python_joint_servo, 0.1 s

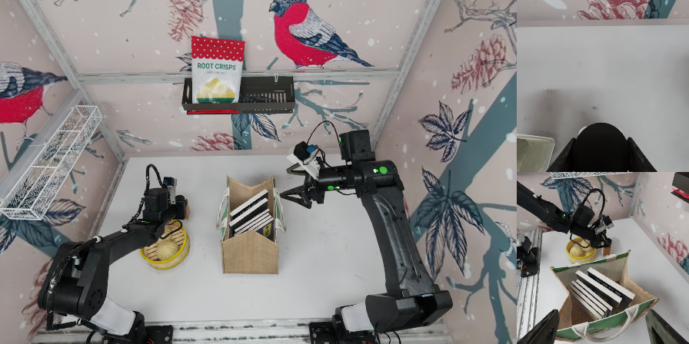R joints 6 82 101 -71 -55 -47, 289 -139 377, 26 86 -45, 96 -29 -1, 78. L joints -11 91 44 12 -2 -4, 428 234 98, 80 -10 -60, -10 -99 4, 44. Camera -121 -58 912, 64 -1 -77, -2 -100 -1
right.servo_j([0.112, 1.424, 1.755, -1.232, -0.958, -0.814])
right.gripper.move(0.078)
left.servo_j([-0.196, 1.585, 0.760, 0.206, -0.033, -0.074])
left.gripper.move(0.044)

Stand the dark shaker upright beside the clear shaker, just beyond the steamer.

right.servo_j([0.113, 1.418, 1.742, -1.234, -0.947, -0.817])
left.servo_j([-0.198, 1.615, 0.723, 0.351, -0.063, -0.093])
left.gripper.move(0.034)
